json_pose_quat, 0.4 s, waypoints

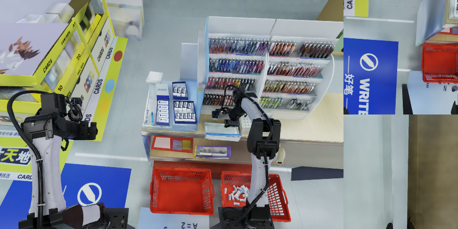R 470 -293 16, 3 21 -98, 100 -9 1, 11. L 277 350 297, 44 -1 -90, -2 -100 0, 92. Camera -94 16 955, 56 -1 -83, -1 -100 0
{"right": {"position": [0.470, -0.293, 0.016], "rotation": [0.070, -0.734, -0.671, -0.084], "gripper": 0.011}, "left": {"position": [0.277, 0.350, 0.297], "rotation": [0.004, 0.974, -0.011, 0.225], "gripper": 0.092}}

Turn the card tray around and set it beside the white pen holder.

{"right": {"position": [0.470, -0.293, 0.033], "rotation": [0.065, -0.734, -0.671, -0.088], "gripper": 0.009}, "left": {"position": [0.277, 0.350, 0.298], "rotation": [0.004, 0.974, -0.012, 0.226]}}
